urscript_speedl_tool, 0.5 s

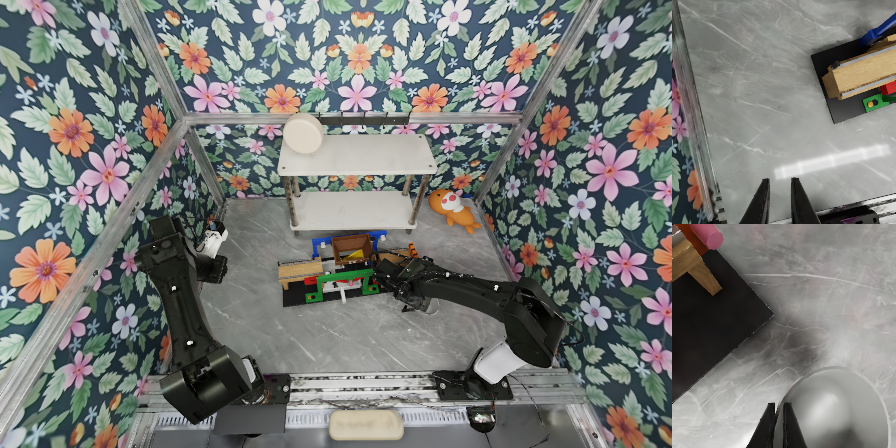R 256 816 368, 37 87 32, 82 -15 -55, 7. L -309 655 368, 11 91 41, 98 -3 -20, 17. Camera 908, 0 78 63, 100 0 0

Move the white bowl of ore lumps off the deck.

speedl(in_tool([-0.072, -0.022, 0.029, -0.06, 0.06, 0.01]), a=5) # right
rq_move(255) # right
speedl(in_tool([0.000, 0.000, 0.000, 0.00, 0.00, 0.00]), a=5) # left
rq_move(210) # left
